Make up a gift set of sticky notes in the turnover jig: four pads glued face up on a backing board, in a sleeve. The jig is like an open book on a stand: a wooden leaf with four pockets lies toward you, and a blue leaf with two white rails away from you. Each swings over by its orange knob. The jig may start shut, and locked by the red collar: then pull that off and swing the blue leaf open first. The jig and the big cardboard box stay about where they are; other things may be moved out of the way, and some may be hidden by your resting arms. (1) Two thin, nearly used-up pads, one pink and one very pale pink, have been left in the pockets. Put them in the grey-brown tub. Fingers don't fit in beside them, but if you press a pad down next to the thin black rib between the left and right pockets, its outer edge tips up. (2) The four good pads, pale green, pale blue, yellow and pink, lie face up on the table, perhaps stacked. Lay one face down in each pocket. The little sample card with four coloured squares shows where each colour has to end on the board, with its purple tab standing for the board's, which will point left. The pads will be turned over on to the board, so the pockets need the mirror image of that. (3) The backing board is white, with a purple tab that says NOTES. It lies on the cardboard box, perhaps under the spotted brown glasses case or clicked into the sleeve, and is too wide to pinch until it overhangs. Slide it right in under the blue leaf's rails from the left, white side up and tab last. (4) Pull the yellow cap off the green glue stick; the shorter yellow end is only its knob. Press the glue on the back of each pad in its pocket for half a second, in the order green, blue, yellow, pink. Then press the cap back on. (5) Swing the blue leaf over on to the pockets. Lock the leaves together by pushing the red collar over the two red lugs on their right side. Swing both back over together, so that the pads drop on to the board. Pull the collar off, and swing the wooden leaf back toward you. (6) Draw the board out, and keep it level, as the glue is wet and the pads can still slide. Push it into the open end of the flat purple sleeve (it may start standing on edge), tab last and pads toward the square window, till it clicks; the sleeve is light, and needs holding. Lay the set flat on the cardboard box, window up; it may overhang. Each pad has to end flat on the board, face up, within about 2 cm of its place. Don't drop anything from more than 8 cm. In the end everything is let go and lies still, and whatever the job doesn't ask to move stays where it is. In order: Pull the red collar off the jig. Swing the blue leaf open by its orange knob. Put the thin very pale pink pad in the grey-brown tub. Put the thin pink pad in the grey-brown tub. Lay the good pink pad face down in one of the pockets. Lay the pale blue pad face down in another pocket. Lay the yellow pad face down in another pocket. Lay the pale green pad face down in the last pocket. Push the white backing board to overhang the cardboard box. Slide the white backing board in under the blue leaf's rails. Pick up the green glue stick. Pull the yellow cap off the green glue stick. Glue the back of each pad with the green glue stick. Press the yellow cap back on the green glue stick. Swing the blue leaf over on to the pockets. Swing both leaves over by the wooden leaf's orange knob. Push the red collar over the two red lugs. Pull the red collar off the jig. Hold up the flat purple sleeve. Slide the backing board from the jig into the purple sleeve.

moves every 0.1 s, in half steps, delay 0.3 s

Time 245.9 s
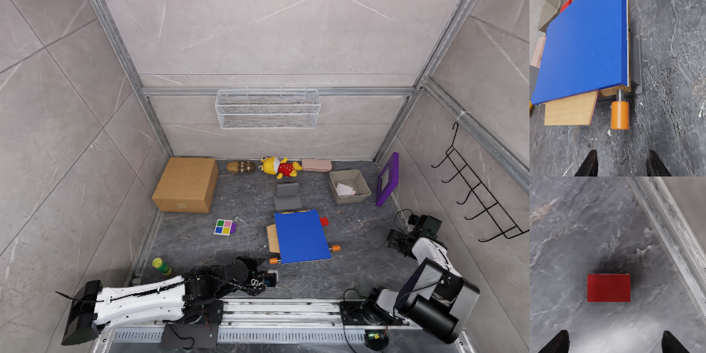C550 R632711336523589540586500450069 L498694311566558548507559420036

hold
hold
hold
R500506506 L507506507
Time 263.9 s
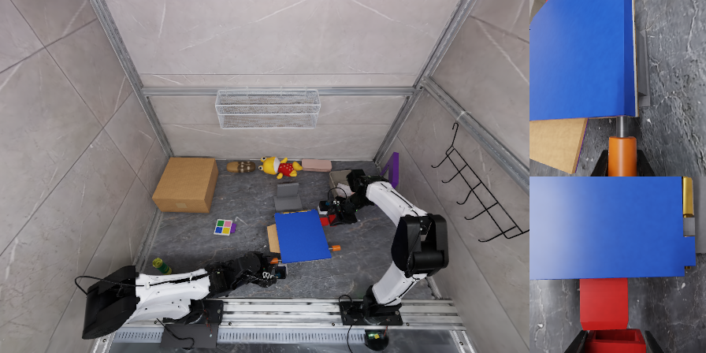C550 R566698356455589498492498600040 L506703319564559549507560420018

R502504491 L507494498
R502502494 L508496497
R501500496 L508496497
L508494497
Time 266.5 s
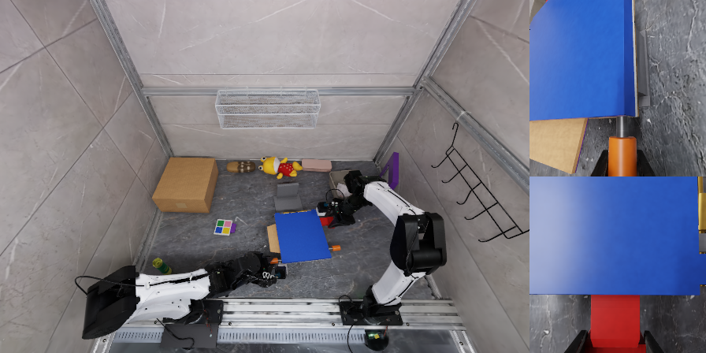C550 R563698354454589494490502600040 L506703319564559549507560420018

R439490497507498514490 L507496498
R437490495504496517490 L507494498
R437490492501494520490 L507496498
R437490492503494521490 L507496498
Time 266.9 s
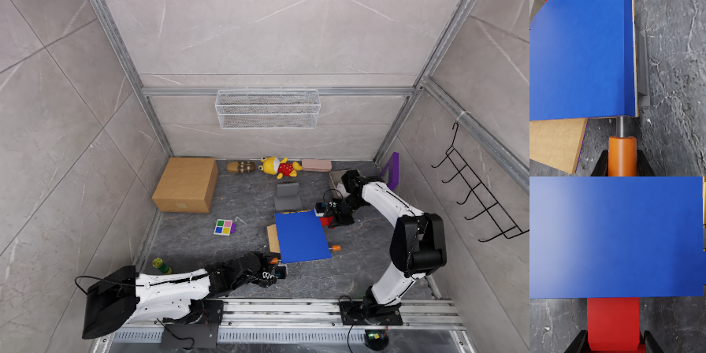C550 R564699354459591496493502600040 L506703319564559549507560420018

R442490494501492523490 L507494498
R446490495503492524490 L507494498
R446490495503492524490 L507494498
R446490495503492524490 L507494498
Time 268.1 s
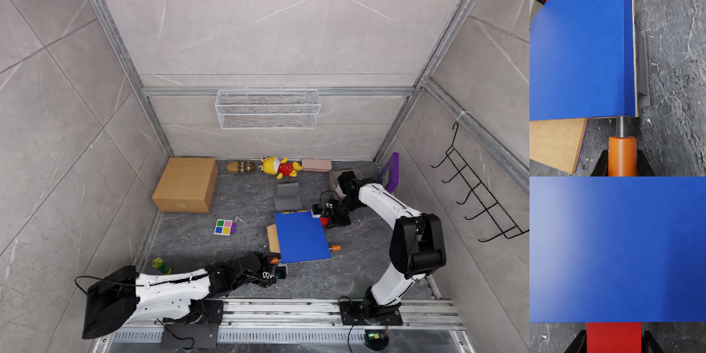C550 R560700354459591496491500600040 L506703319564559549507560420018

R486482501502500510490 L507494498
R487484502502500510490 L507496498
R487484502502500510490 L507494498
R487484502502500510490 L507494498
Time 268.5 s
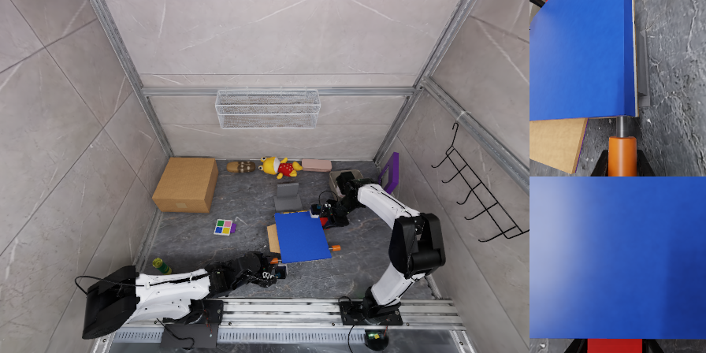C550 R558700354456590495490500599040 L506703319564559549507560420018

R490484502501500508490 L506494500
R492486501502500507490 L506494500
R493488502 L506496500
R493488502 L507496498
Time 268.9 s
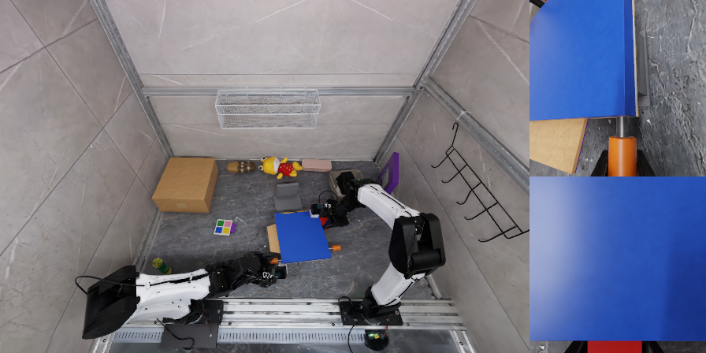C550 R558700354455589495490500599040 L506703319565558549508559420018

R493488502 L507494498
R493488502 L507494498
R494488500 L506494500
R494488500 L506494500
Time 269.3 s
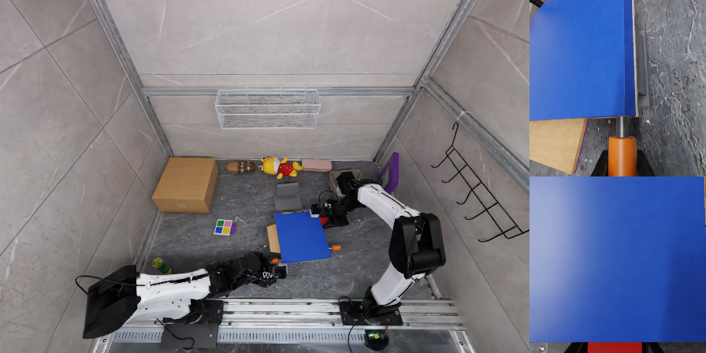C550 R558700354454589496490500600040 L506703319565559549508559420018

R494488500 L506494500
R494488500 L506494500
R494488500 L506494500
R494490500 L506494500
R494490500 L506494500
R494490500 L506494500
R494492500 L504494498
R496492499 L504494498
R496494499 L504494498
R496494499 L503494500
R496496499 L504494501
R496496499 L504492501
R496496499 L504494498
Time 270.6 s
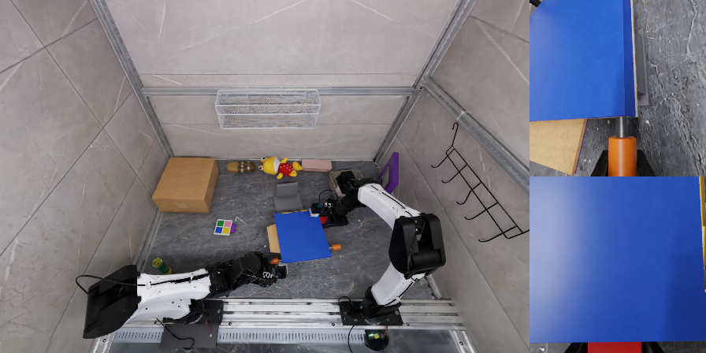C550 R557699354454589496490500600040 L507703319565559549508558419018

R497498497 L504492498
R497498497 L506492500
L504492501
L506492500
L504492498
R500500500 L503492500
R503504500 L504492501
R510510501 L504492501
R517516502 L504494498
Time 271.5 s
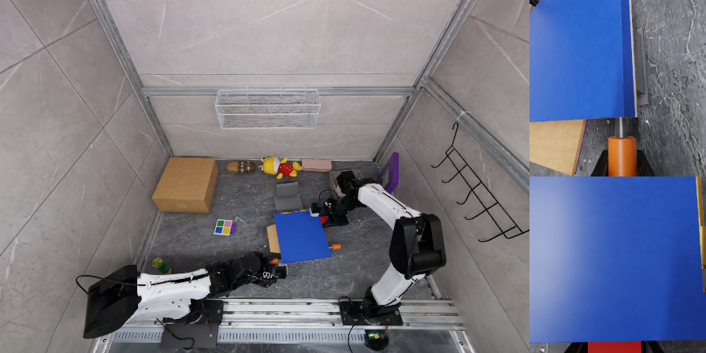C550 R557698354453588496491499600040 L507703318565559549508559419018

R531524504 L503494500
R544532504 L503494500
R558540506499502499490 L503496500
R574550510498504496490
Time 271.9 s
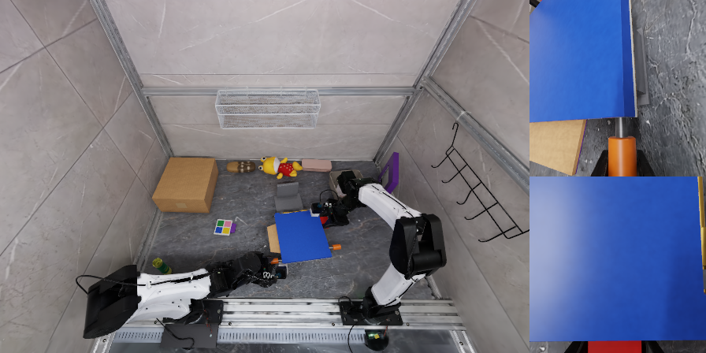C550 R558698354453588496490499599040 L507703319565559549507559420018

R586556515498516490490 L499504499
R597564517499524486490 L496506499496496499490
R597568514496538483490 L496508499496496499490
R597570508493548481490 L493508499496496499490
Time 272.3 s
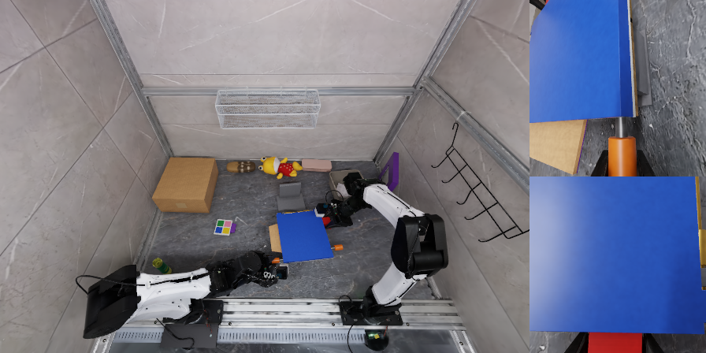C550 R561698353446584496489498599040 L508701319566557548505561421018

R595578504489558477490 L493510499493494499490
R599600500477564474490 L493508499494494500490
R603614490469570475490 L493508499494494500490
R607614491467572474490 L493508499496496499490
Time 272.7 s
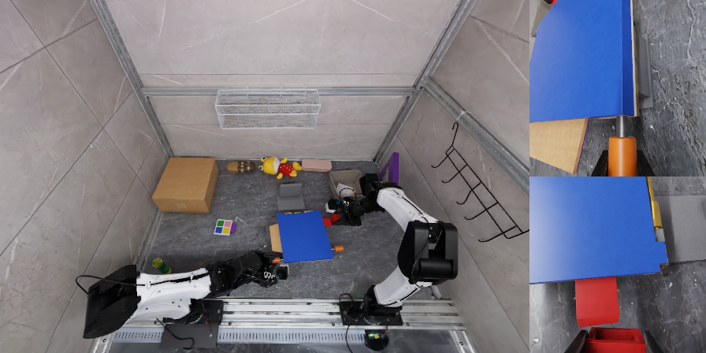C550 R569694357441580511506490599040 L508701319566557548505561421018

R607610491467574474490 L494508500
R609608492467576474490 L494506500
R607610491467574474490 L495504503
R607612488466572472490 L495502503
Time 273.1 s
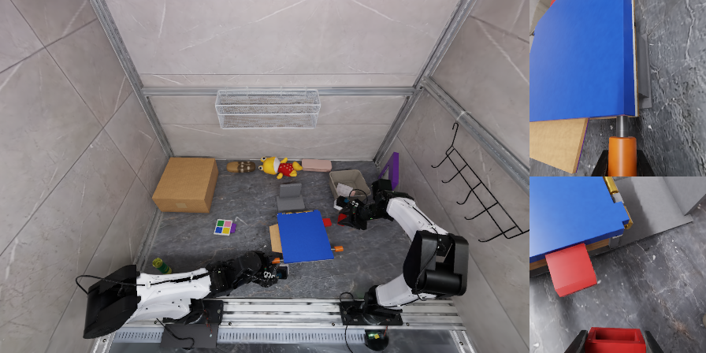C550 R575696357442578524529492595040 L508701318566557548506560420018

R597610487467558471490 L495502503
R587606486467546471490 L495502503
R577606483468536469490 L496500504
R571606480467530468490 L496500504
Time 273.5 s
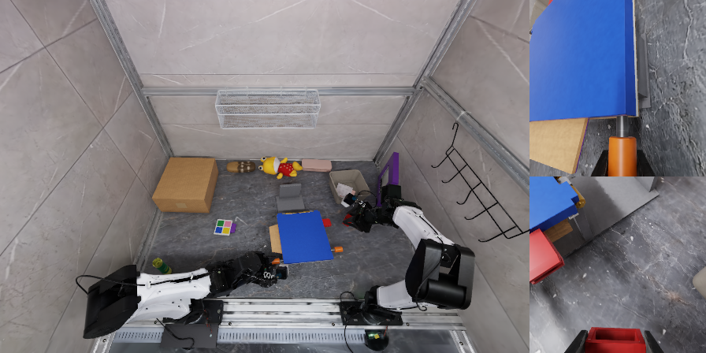C550 R582697358447576537554497584040 L508702318566558547506559419018

R568606477467526468490 L496498504
R567606476467524468490 L497500503
R567606476467522468490 L497498503
R564598476468520469490 L497498503
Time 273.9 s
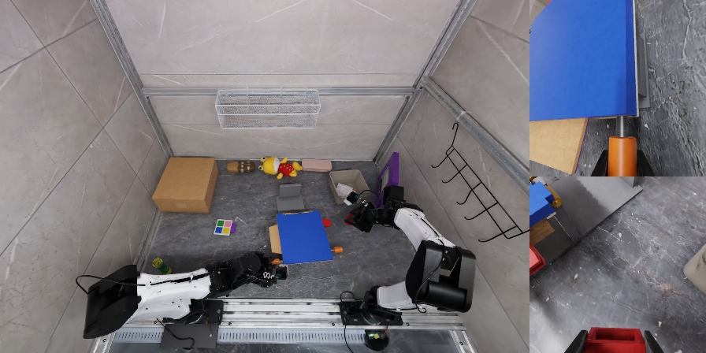C550 R584697359450576541562498579040 L508702318566558547506559419018

R557582481473516470490 L498498506
R547558486480512471490 L499498504
R541538490487510472490
R534526492491508476490
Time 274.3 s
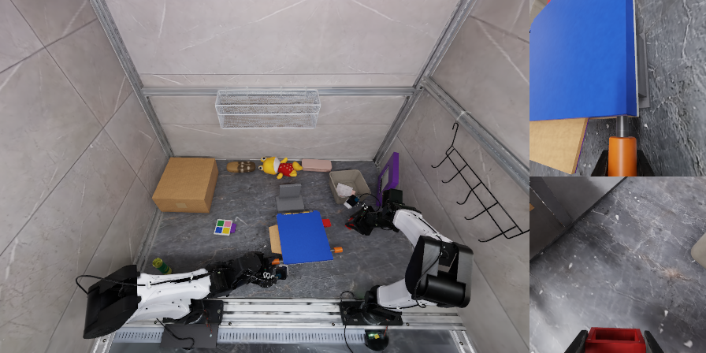C550 R587704357453580538566503575040 L508702318567558547506558419018

R528520493492506482490
R521514494493504486490
R517510496494502489490
R510504498497500492490
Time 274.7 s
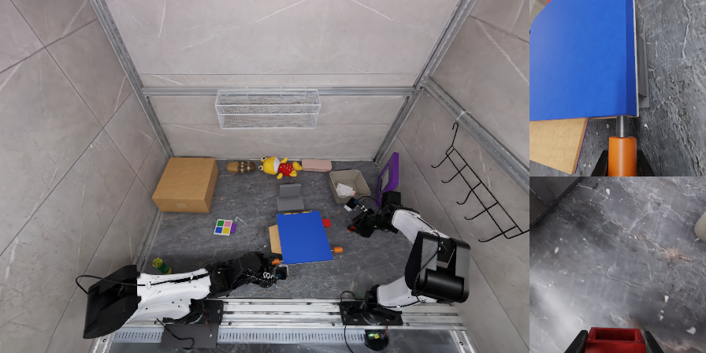C550 R590708356460584536569502573040 L508702318567558547506558419018

R504500498
hold
R497496500
R497496500
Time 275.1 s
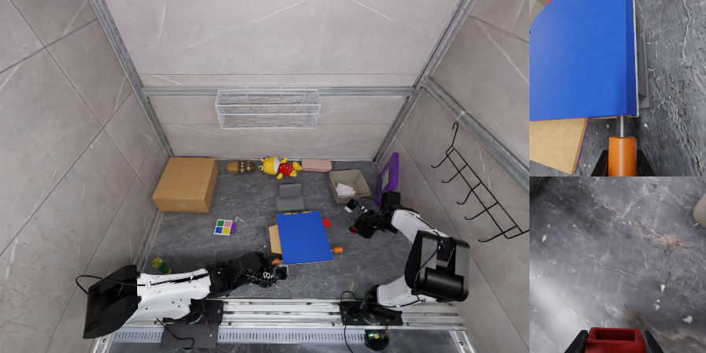C550 R593710356465587534570500571040 L508702318567558547506558419018

R497494503
R499494504
R499494504
R500496503
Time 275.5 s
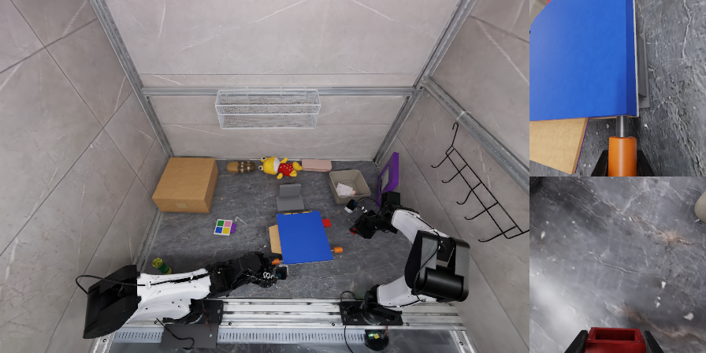C550 R593711355466588533570500571040 L508702318567558547506558419018

hold
hold
R489492501500490500490
R480484498500480500490
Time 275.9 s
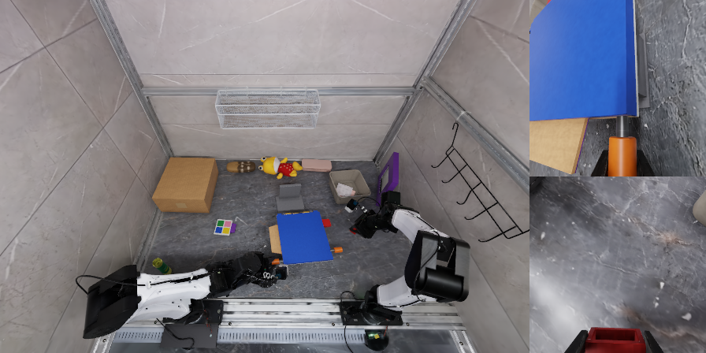C550 R593710356466588533570500571040 L508702318567558547506558419018

R460468494499452499490
R438456488497428497490
R422450479494408500490
R414448467493398502490
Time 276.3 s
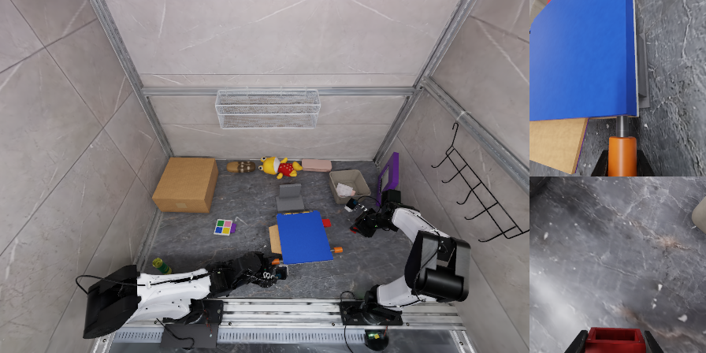C550 R592708356465588532566498575040 L508702318567558547506558419018

R415454457490400505490
R416458450489406506490
R426476451488432508490
R435490453488454508490
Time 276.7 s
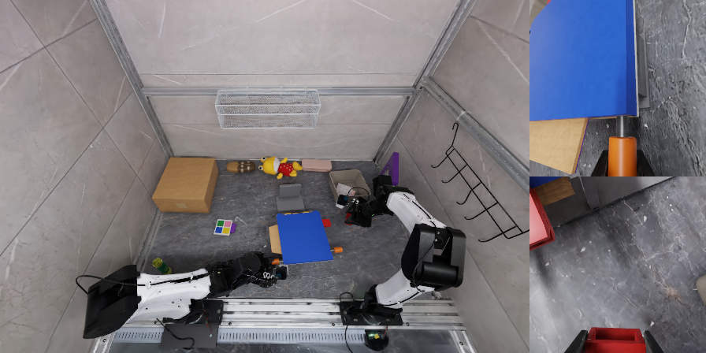C550 R582698359457589518528494596040 L508702318567558547506558419018

R448504459489476506490
R459508471490488505490
R475508480490496505490
R483508483492500503490
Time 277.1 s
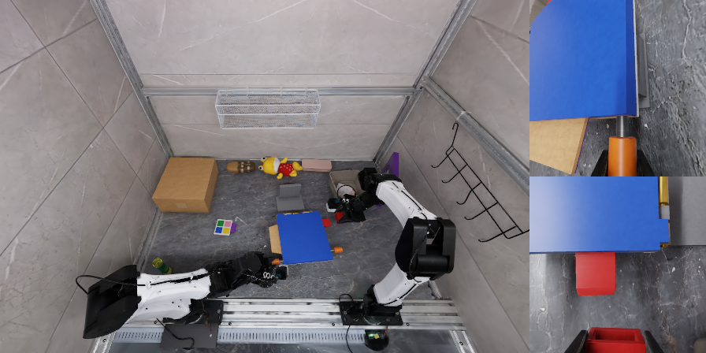C550 R571693356453588501493495600040 L508702318567558547506559419018

R492510485492502503490
R492510485492502503490
R492510485492502503490
R492510485492502503490
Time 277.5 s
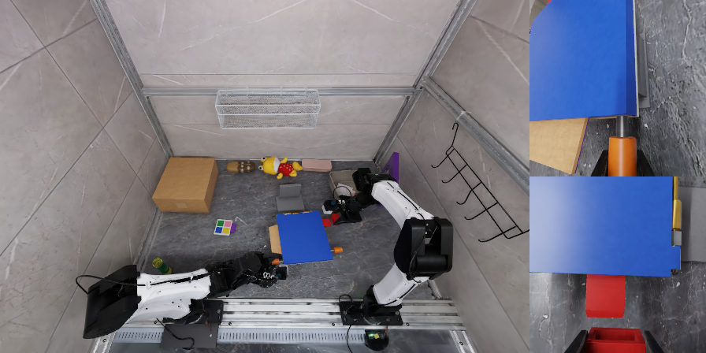C550 R568693355452588499488495599040 L508702318566558547506559419018

R493508486493502502490
R495504493
R498502496
hold
hold
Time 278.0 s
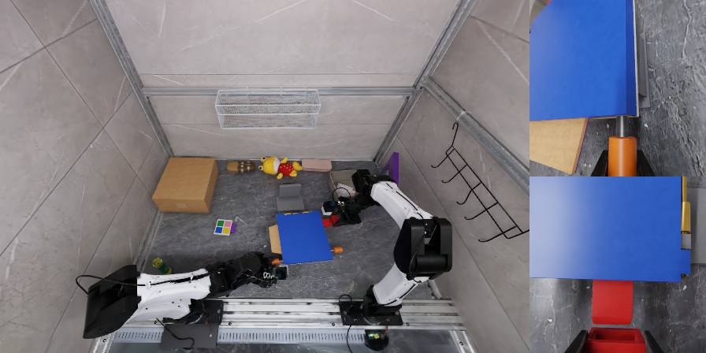C550 R567694353451587497489497599040 L508702318566558547506559419018

hold
R497500497
R496502496
R496502496
R497500497
hold
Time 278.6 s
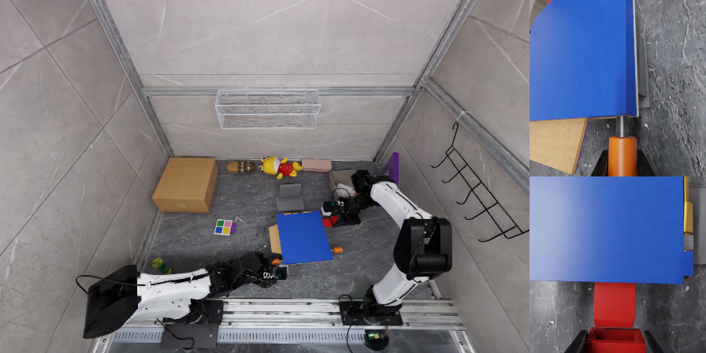C550 R567695353451587496489499599040 L508702318566558547506559419018

R500496503
R499494504
R496494504
R492494503
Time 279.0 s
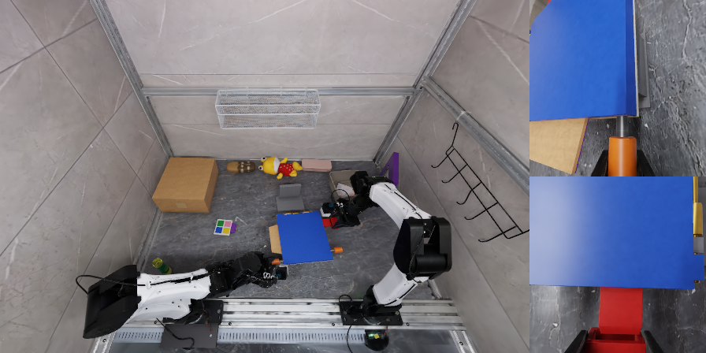C550 R566696352451587495489500599040 L508702318566558547506559419018

R487494502
R486494501
R484494500
R482494500
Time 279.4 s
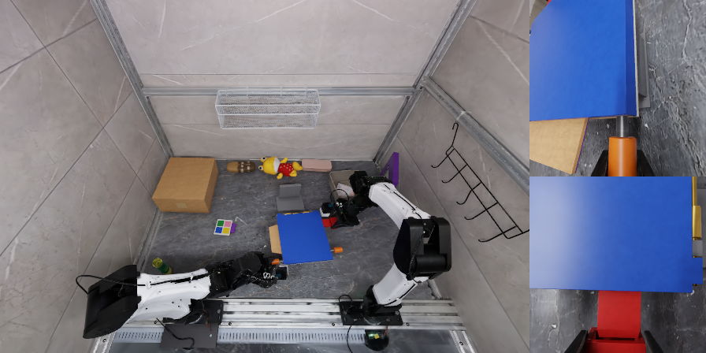C550 R565696352451587495489500599040 L508702318566558547506559419018

R480496498
R479496497
R480496498
R481496497
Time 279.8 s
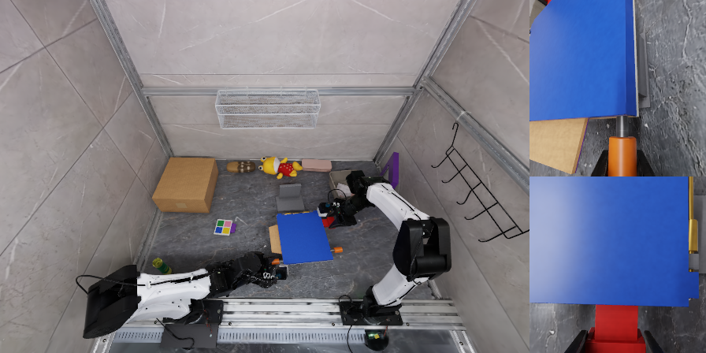C550 R562695352451587496489499599040 L508702318566558547506559419018

R484496497
R490496499
R496496499
R496496499
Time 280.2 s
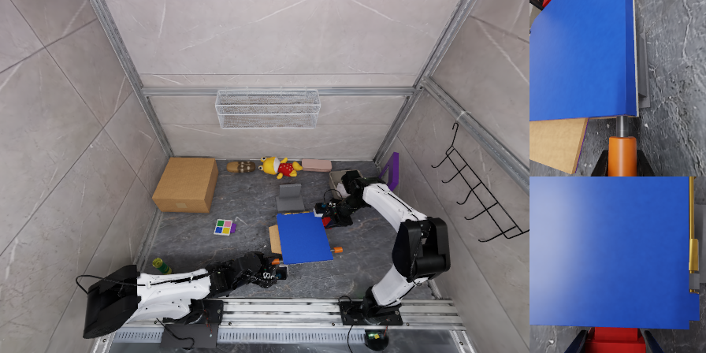C550 R559695352451587495489499599040 L508702318566558547506559419018

R497496497
R497496497
R497496497
R497496497
